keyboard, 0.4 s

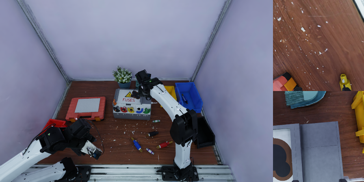R 60 676 543, 5 85 52, 99 4 -16, 44. L -244 707 226, 27 94 22, -51 33 -80, 43. Camera 877, -1 77 64, 100 1 0

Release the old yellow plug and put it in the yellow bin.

R> a35 r4 s32 i3 e2 j1
